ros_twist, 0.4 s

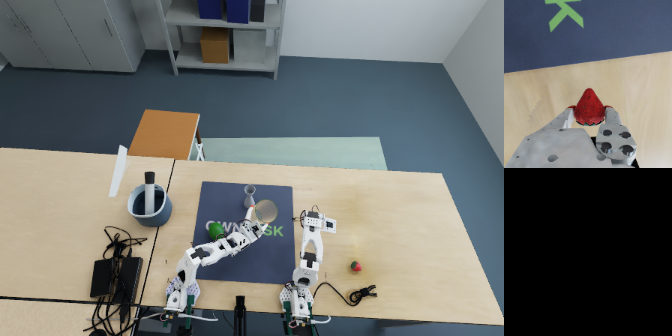R 227 -236 54, 14 -10 -98, 98 -10 15, 30. L 225 -71 92, 63 -77 -6, -74 -58 -35, 71. Camera -138 -23 971, 55 0 -83, 5 -100 3

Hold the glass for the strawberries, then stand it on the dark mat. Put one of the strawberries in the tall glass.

right_twist: {linear: {x: -0.042, y: 0.081, z: 0.072}, angular: {x: 0.06, y: -0.26, z: -0.01}}
right_gripper: {position: 0.000}
left_twist: {linear: {x: -0.027, y: 0.041, z: -0.012}, angular: {x: 0.27, y: -0.31, z: -0.01}}
left_gripper: {position: 0.030}
